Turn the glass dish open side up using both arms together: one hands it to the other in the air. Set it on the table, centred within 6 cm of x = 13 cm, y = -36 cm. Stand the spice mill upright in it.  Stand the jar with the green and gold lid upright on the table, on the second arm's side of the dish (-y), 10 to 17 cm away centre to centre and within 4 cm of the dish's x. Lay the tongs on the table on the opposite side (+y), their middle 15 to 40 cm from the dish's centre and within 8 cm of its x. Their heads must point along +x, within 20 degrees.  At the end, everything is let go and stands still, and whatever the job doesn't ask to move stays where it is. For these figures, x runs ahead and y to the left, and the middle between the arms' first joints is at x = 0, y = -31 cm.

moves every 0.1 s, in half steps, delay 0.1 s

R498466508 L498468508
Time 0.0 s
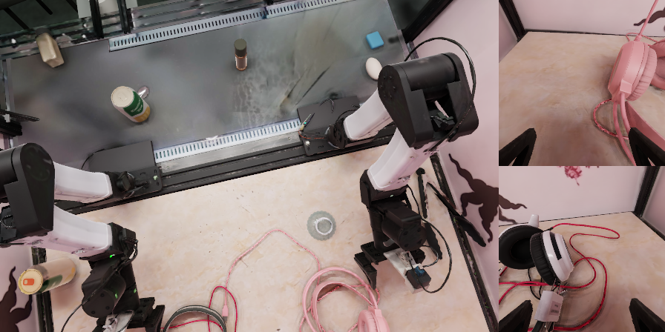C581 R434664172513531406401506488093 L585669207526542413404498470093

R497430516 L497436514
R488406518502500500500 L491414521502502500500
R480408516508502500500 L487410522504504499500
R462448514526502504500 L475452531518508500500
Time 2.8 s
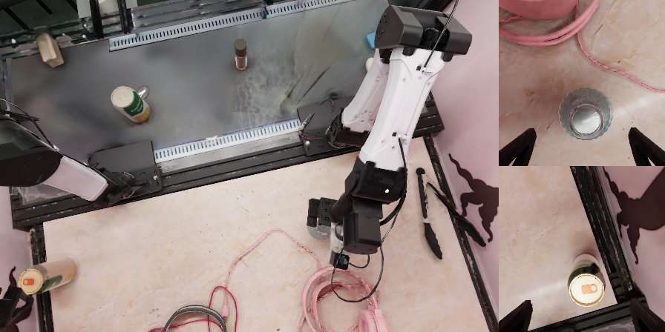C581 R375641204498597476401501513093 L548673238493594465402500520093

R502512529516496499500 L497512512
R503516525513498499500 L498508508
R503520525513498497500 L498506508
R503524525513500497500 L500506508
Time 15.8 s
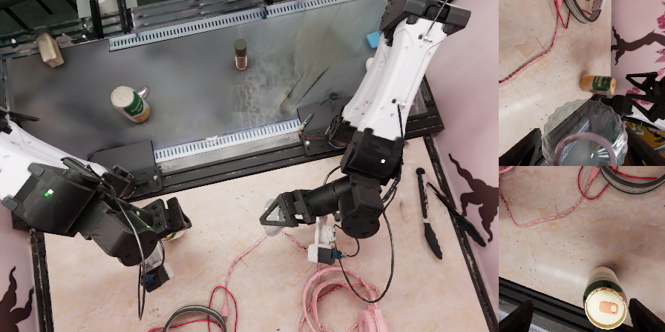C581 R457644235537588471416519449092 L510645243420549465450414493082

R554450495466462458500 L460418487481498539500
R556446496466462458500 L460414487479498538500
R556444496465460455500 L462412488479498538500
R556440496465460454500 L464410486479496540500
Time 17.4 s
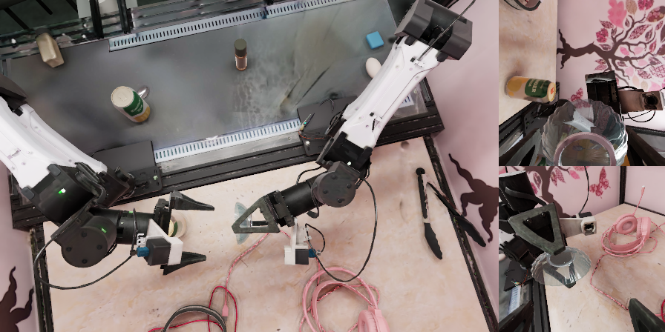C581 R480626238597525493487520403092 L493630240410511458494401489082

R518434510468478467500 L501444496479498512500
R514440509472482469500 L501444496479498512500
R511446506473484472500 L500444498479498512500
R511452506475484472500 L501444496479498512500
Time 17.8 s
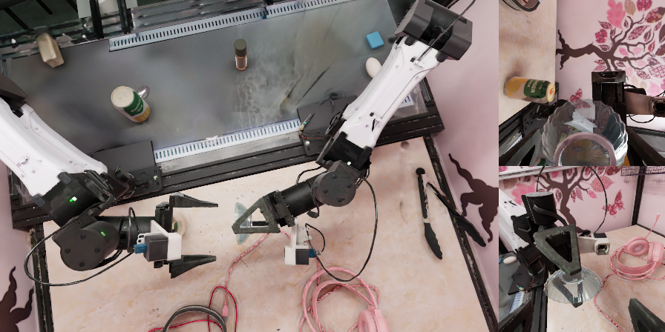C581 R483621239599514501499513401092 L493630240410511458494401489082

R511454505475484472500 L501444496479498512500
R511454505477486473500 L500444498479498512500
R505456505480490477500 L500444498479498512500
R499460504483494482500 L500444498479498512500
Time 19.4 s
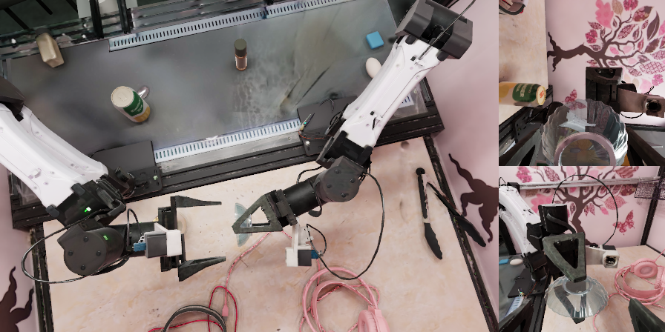C581 R486618240599504509509504400092 L493626240410504457498400495082

R496482499493502492500 L500480498495500503500
R496480499493502492500 L500482500495500503500
R496480499493502492500 L500482500495500503500
R496482499493502492500 L500482500495500503500
R496484499495502493500 L500482498495500503500
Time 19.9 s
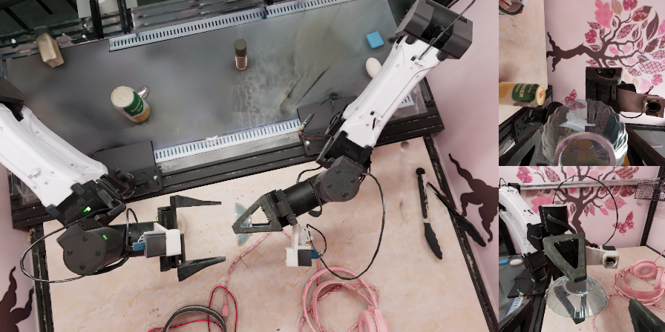C581 R486617240600504509509504400092 L493626240410504457498400495082

R496484499495502493500 L500482498
R496486499495502495500 L500484498
R496486499495502495500 L500484500
R496486499495502495500 L500484500
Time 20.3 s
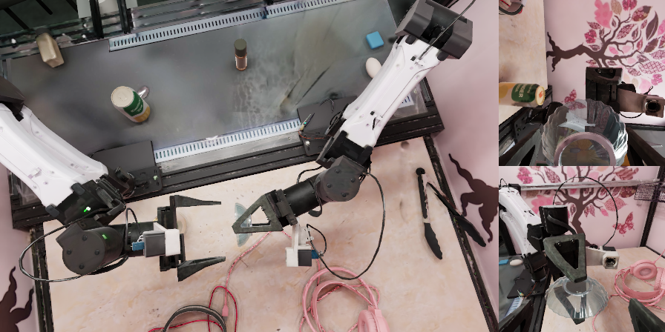C581 R486617240600503509509503400092 L493625240410504457498400496082

R497486497495502495500 L500484498
R497488497495502495500 L500484498
R497488497495502495500 L500484498
R509492506495504495500 L500486500
R519498514495508495500 L500484498
R530504513495508495500 L500486498
R532508503495510495500 L500486498
R531506488495512493500 L500486500
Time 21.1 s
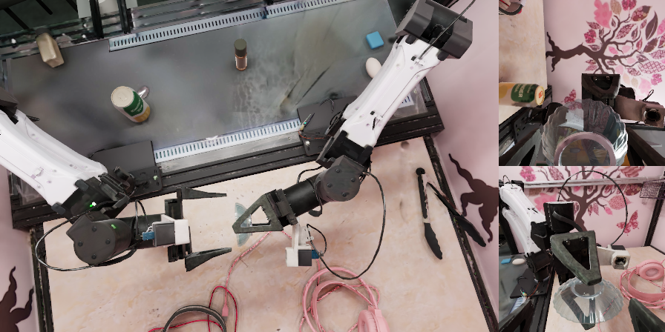C581 R489619244599504510510503401092 L493625240410504457498400496082

R527502488493512492500 L500486498
R523498489494510490500 L500486498
R512488490492508490500 L500486498
R510482492492506488500 L500486500
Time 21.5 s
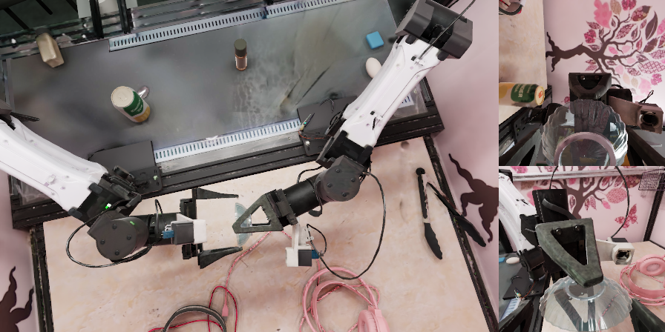C581 R494624243600506507507505400092 L493625240410504457498400496082

R508486493492506488500 L500486500
R509494496494504490500 L500486500
R509496498494504490500 L500486498
R509494498494504490500 L500488498
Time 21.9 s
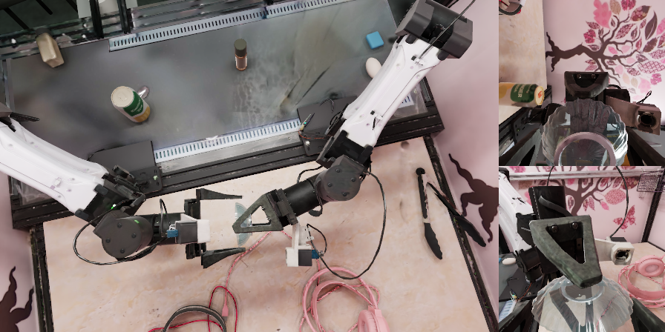C581 R495626243600506507506504400092 L493625240410503457498400496082

R507488497494504490500 L500488500
R503482497494504490500 L498488500
R501478496494504490500 L498488500
R501480496494502490500 L500488498
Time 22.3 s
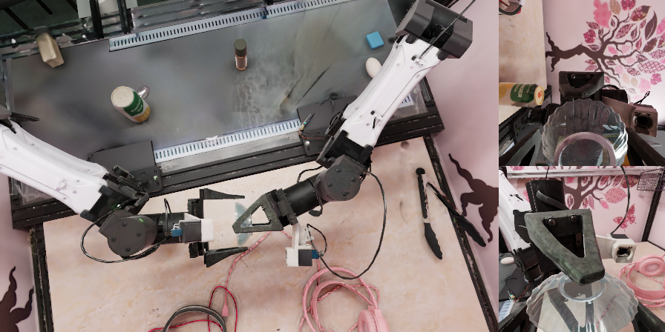C581 R496627243600505506506504400092 L493625240410503457498400496082

R501480496494502490500 L500488498
R500480498494502490500 L500488498
R500480498496502491500 L498488500
R500482498495502493500 L498488500
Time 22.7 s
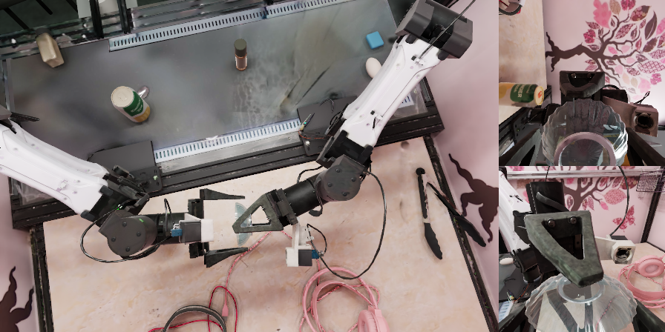C581 R496626243600505506506503400092 L493625240410503457498400496082

R500482498495502493500 L498488500
R500482498495502493500 L500488498
R500482498495502493500 L500488498
R500482498495502493500 L500488498
R500484498495502493500 L500490500
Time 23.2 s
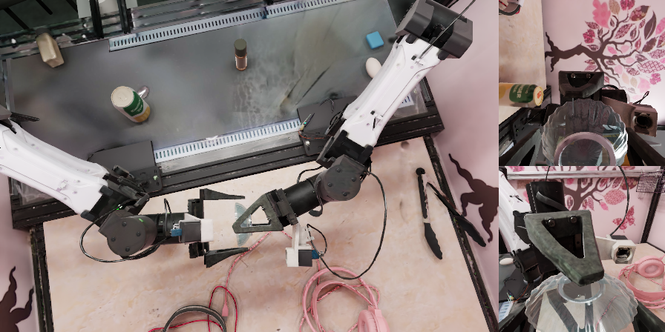C581 R496626243600505506506503400092 L493625240410503457498400497082

R500484498495502493500 L500492500
R500486498497502493500 L500492500
R498490500 L500492500
R498492500 L500492500
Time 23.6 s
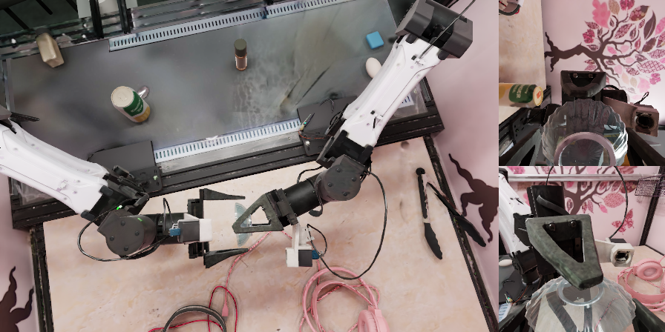C581 R496625242600503505505501400092 L493625240410503457499400497082

R498494500 L500492500
R500494500 L500492500
R500494500 L500494500
R500494500 L500496500
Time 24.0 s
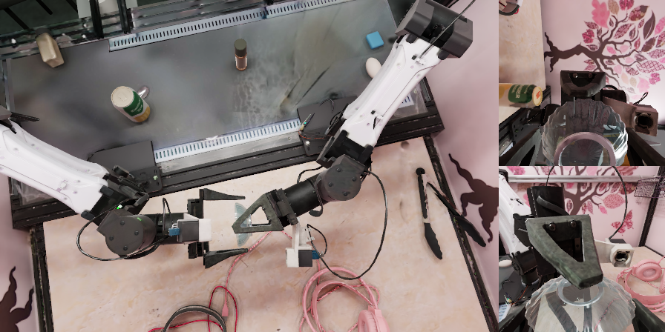C581 R496625242600502505505501400092 L493624240410502457499400497082

R498496500
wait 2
R500496500
R500496500
R500496500498500500495
R500496500500500500495
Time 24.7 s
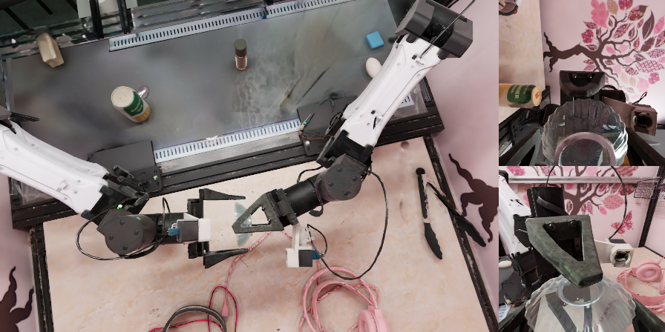C581 R496625242600502505505501400090 L493624240410502457499400497082

R500496500500500500490
R500496500500500500490
R500496500500500500490
R500496500500500500490
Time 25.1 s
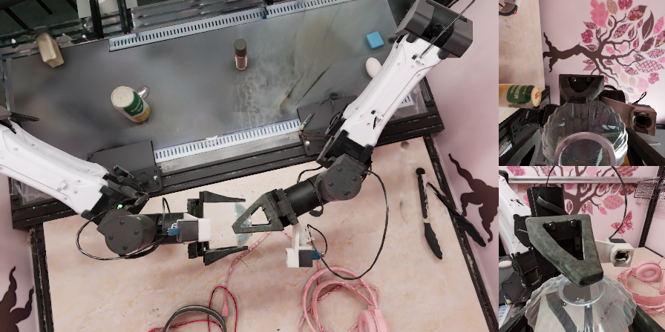C581 R496625242600502505505501400082 L493624240410502457499400498082

R500496500500500500495
R500496500500500500495
R500496500500500500495 L500500500500500500514
R500498500500500500505 L500500500500500500511
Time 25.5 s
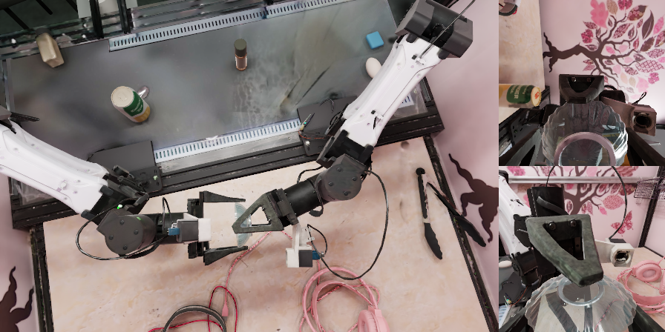C581 R496625242600502505505501400082 L493623240410502457499400498085

L500500500500500500508
R500494500 L500506500
R500494500 L500506500
R500494500 L500506500
R492500498498500502500 L529508508503500497500
R484506497498500508500 L558510515503500495500
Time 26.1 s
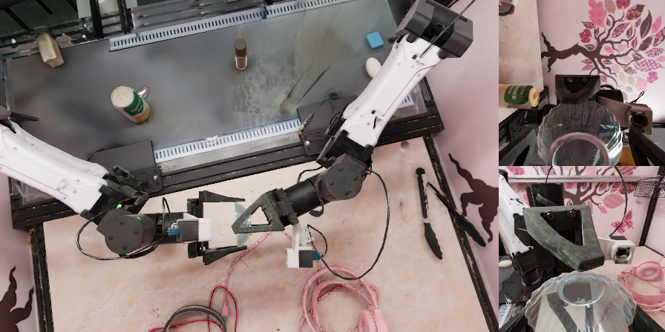C581 R495625243600502505505502400082 L494622240410501457500400499092

R484508499498500508500 L558514517503500495500
R488524497498500518500 L556538506510506484500
R494532499496498526500 L554572489520512472500
R497528497495498523500 L544580485522510472500
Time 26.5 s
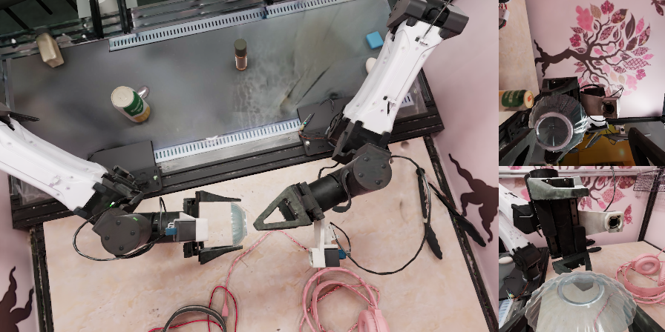C581 R493628243599510504504503400082 L505619239411500454498400503092

R499528496494498527500 L540568478521514470500
R501536496493496531500 L532564474519520467500
R503534497493498531500 L534562465519518467500
R503546497494498536500 L539568463519516467500
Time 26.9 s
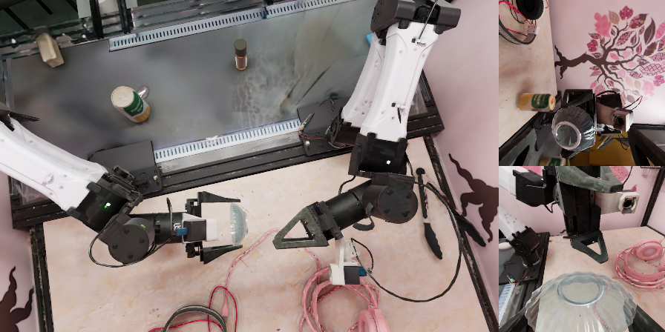C581 R493631242597523505504502400082 L514622230412513455485401500092

R501558496495498542500 L539576472524518466500
R500550500496498536500 L531566482520516474500
R496552501495498540500 L538568486522516472500
R493556503495498544500 L543572491525516471500
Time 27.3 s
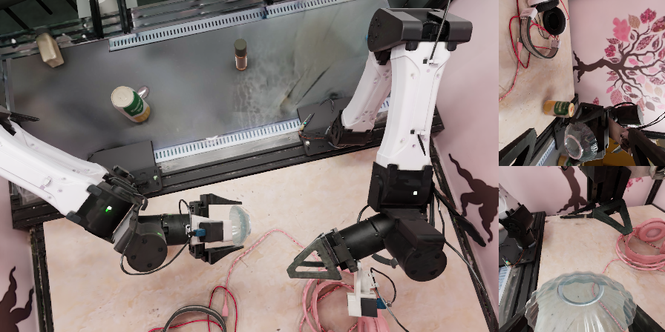C581 R493638242591541504504503400082 L520627221413527458471404498092

R491560502493498550500 L561570491525516469500
R487564501493498552500 L571572501525516469500
R485552501495498540500 L548566525525516479500
R484550501496498538500 L548564535527516479500
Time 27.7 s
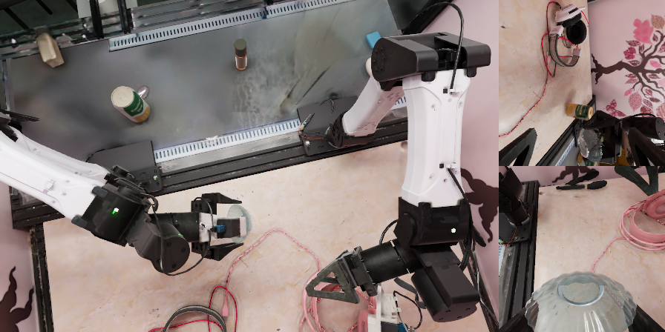C581 R493646242579561504503502400082 L532631213418542461456410497092

R484548501496498538500 L553562538527516477500
R489542504497496534500 L561556530527512477500
R487540503497496534500 L569560529528512475500
R483542504497496534500 L566560537530514476500
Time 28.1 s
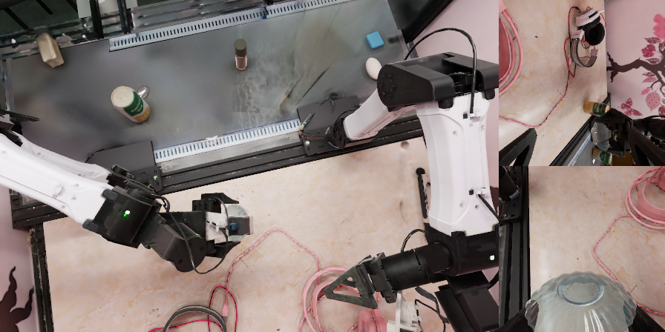C581 R491652242568573503503502400082 L543635211423553464444417497092

R483542504496496536500 L572560534532514474500
R487532505498496528500 L547552539531512482500
R485532505498496528500 L547550547532512484500
R483534504498496528500 L550550552532512483500
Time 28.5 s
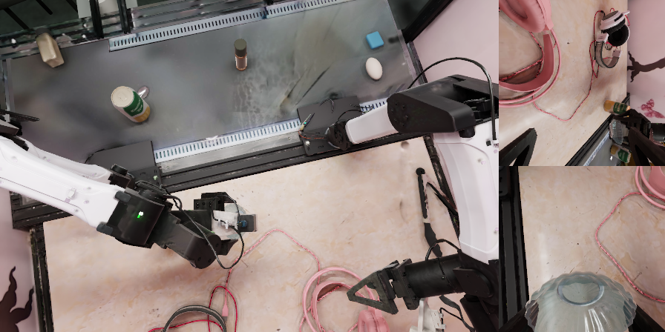C581 R489657243557582502503501400082 L554640210431564467433426496092

R482540506499496533500 L569550548531512478500
R485534505498496528500 L551546548530510484500
R483534504498496528500 L547546555532512484500
R478534506499498531500 L550546562534512485500
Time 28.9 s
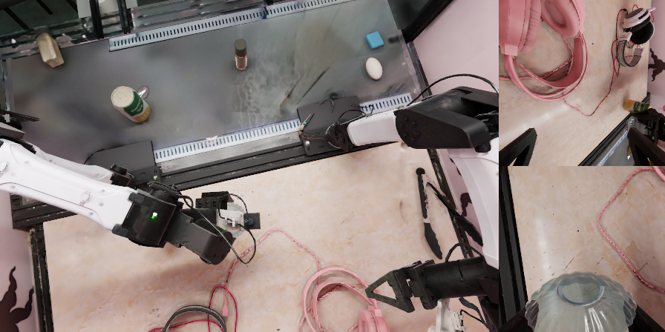C581 R488661243546589502504500400082 L567643210440574470423436496092

R478538506499498534500 L564548563532512483500
R478534506500498529500 L548546562533510489500
R476534507501498531500 L545546567534510487495
R472536506501498533500 L547544567534512487495
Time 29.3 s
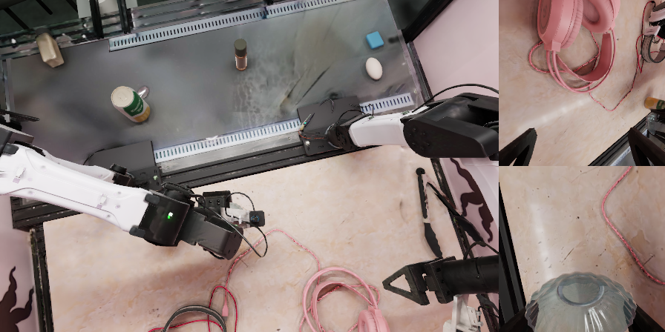C581 R486665244534594500504499400082 L579647212450582473415447495090

R474540509502498537500 L558544570532512483490
R474536509501500531500 L545540565531510488490
R469536510501500531500 L542544571533510489490
R468538507501502531500 L541544574534512487490
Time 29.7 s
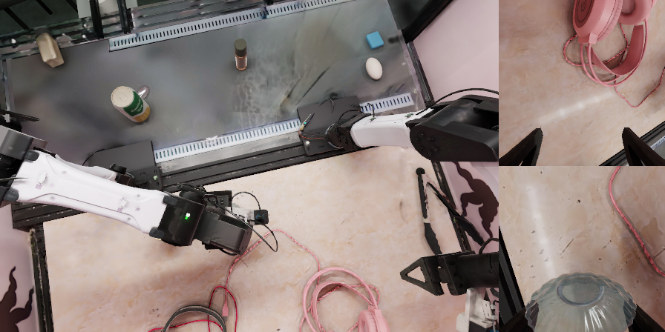C581 R485670244522598500505499400082 L590650215462589477409459495077

R469542510503500535500 L552548581534512483490
R472536508503500531500 L535542573531510490490
R472534508502500527500 L534544577531510488490
R472536508503502525500 L535548581531510488490
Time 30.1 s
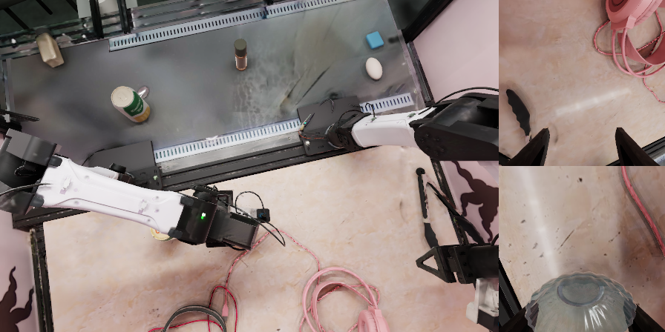C581 R483675244511599499505499400082 L601653220474595481404472495061

R472542508503500525500 L544554591532510484490
R472538508503500523500 L529544582529510490494
R476536507504500519500 L529540584527510488500
R478532507503500515500 L526534579525512487500
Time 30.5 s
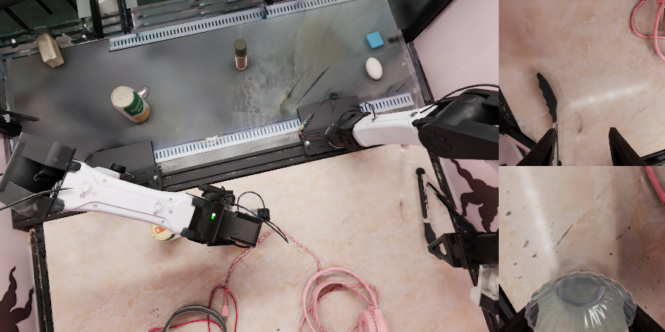C581 R482679245505600499505499400082 L611659227485598487401484496052

R480534508503500515500 L523534583523510487500
R477534509503500513500 L520528578523510489500
R476530509503500513500 L501520562520508494500
R473528511505500513500 L494520554519508498500
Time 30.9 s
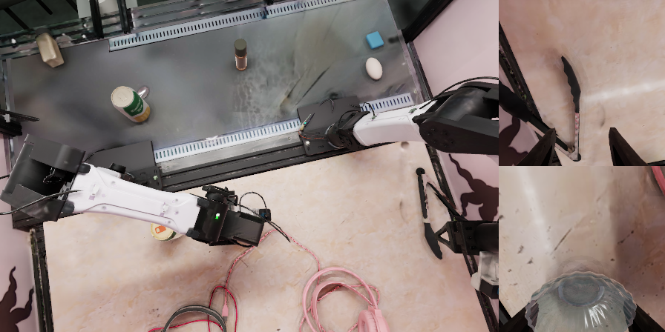C581 R483681244505600499505498400082 L618663234495600492400495497052

R473528511505500513500 L489526551518506500500
R471530510505500515500 L486528554520504502500
R471528512505500515500 L484526554520504504500
R471528512505498515500 L483522550517504506500
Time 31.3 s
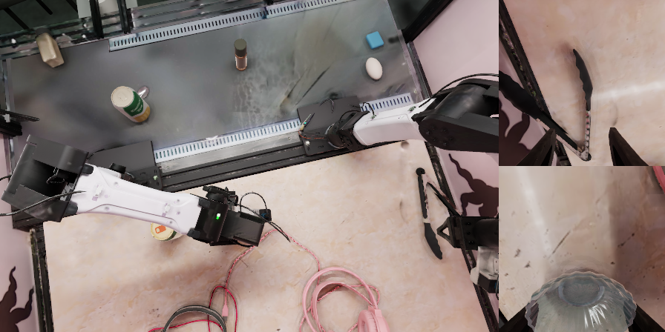C581 R483682244505600498505498400082 L621665236500600493400500499052

R469526512505498513500 L481522549517504506500
R469528512505498513500 L481522549517504506500
R469526512505498513500 L479522549519504506500
R471524510505498513500 L476518546519502508500
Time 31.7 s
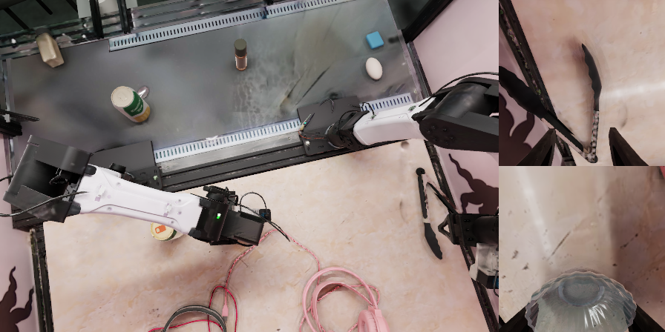C581 R483683244505600498505498400082 L623667237504600494400504500052

R471522510505498513500 L472514545516502510500
R469522510505498515500 L466514544516502512500
R469522510505498515500 L464514543517502514500
R469522512505498515500 L464512541517502514500
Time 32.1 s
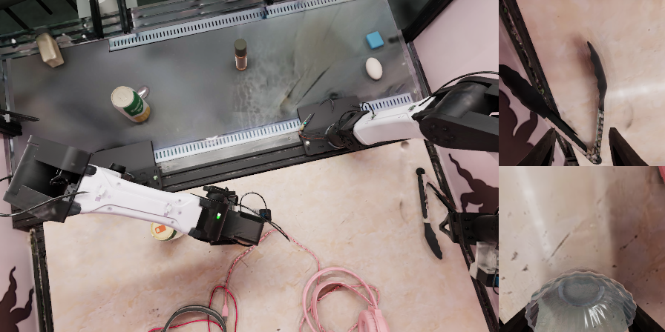C581 R483683244505600498505498400082 L624667238505600494400505500052

R469522512505498515500 L464510541517502514500
R469522512505498515500 L464510541517502514500
R469522512505498515500 L464510541517502514500
R469520512505498515500 L464510541517500514500
R469520512505498513500 L464510541517500514500
R471518510505500513500 L465510539515500514500
R471518510505500513500 L467510538515500514500
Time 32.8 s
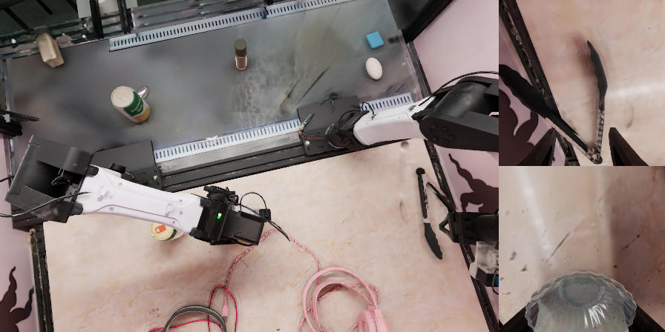C581 R483683244504600498505498400082 L624668238505600494400505500052

R471518510505500513500 L467510538515500514500
R471518510505498513500 L468508536516500512500
R471518510505500513500 L468510536516500512500
R471518510505500513500 L466510535515500514500
R472518508505500513500 L466508535514500513500
R472518508503500513500 L466508535514500513500
R472518508503500513500 L466508535514502513500
R472518508505500513500 L466508534514500513500
R471518510505500513500 L466508534514500513500
R471518510505500513500 L466508534514500513500
R472518508503500513500 L466508534514500513500
R472518508503500513500 L466508534514500513500
R472518508505500513500 L466508534514500513500
R471518510505500513500 L466510534514500513500
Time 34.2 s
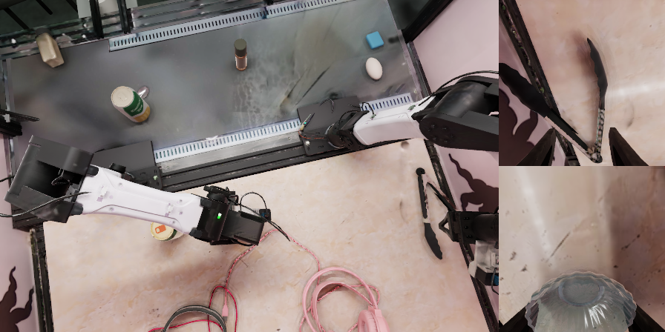C581 R483683244504600498505498400082 L624668239505600495400505500052

R471518510505500513500 L471508530514500511500
R472518508505500513500 L479504522510500508500
R472518508505500513500 L484502517509500506500
R472518508503500513500 L484502515507500506500
